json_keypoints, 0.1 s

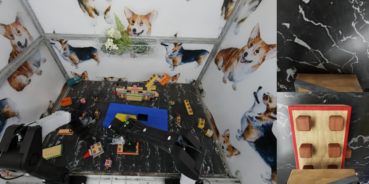R 184 -15 68, 2 2 -100, 100 -1 2, 63. L 260 290 23, 1 0 -100, -52 -85 -1, 85. Camera -49 -51 803, 65 0 -76, 2 -100 2
{"right": {"points": [181.5, -17.2, 188.1, 142.1, -15.1, 67.4, 225.1, -15.5, 68.9]}, "left": {"points": [259.3, 289.8, 143.0, 232.6, 245.4, 22.7, 287.3, 335.2, 23.3]}}

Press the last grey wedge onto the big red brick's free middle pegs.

{"right": {"points": [179.3, -20.3, 180.3, 158.9, -20.9, 60.2, 200.7, -21.0, 60.4]}, "left": {"points": [255.7, 290.1, 136.5, 226.8, 245.2, 16.7, 283.2, 334.9, 16.3]}}
